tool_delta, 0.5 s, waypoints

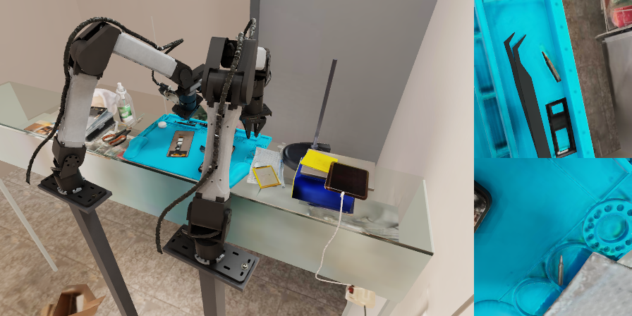R 51 505 797, 0 100 1, 95 0 30, 23. L -178 526 966, -14 80 58, 54 -43 72, 13. Camera 591, 0 60 80, 100 -1 0

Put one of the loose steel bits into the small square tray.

R500500500500500500501 L575489422493479589501
